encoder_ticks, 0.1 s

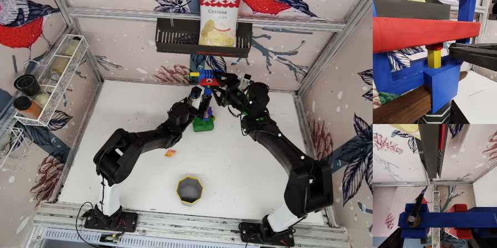R joints 21 97 74 24 -27 90, 468 -56 347, 68 73 0, 0 1 -100, 67. L joints -35 114 69 46 -2 -1, 481 -34 242, 83 -55 1, -55 -83 0, 31. Camera -92 14 935, 53 3 -85, 8 -100 1
2284,3149,2890,2323,1738,3077,67,1647,3345,2837,2577,2030,2040,31

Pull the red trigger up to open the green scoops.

2290,3153,2895,2316,1751,3073,68,1647,3345,2837,2576,2030,2040,0
